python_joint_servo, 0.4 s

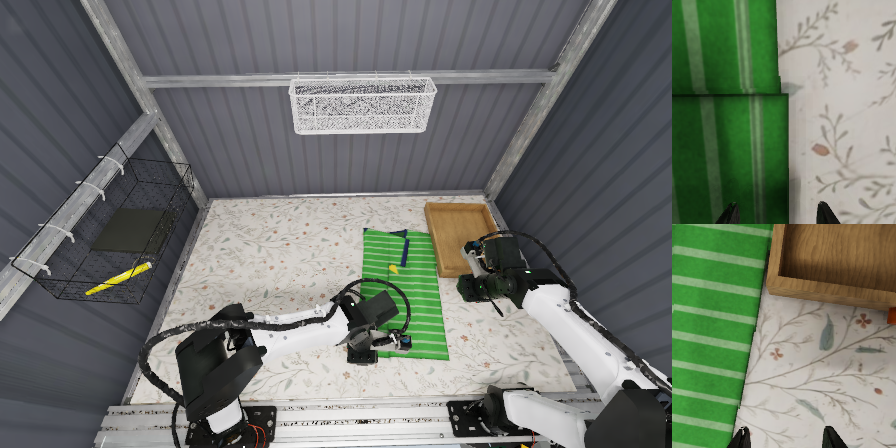R joints 1 71 49 -43 -1 -4, 284 -298 104, 42 3 -91, 8 -100 0, 36. L joints -62 102 65 -40 9 34, 146 -23 38, -3 -26 -96, -99 11 0, 40. Camera -54 60 794, 64 -1 -77, -2 -100 -1
right.servo_j([0.019, 1.235, 0.850, -0.753, -0.021, -0.067])
right.gripper.move(0.036)
left.servo_j([-1.085, 1.776, 1.129, -0.703, 0.152, 0.585])
left.gripper.move(0.040)

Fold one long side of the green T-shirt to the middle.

right.gripper.move(0.038)
left.servo_j([-1.088, 1.800, 1.091, -0.635, 0.147, 0.569])
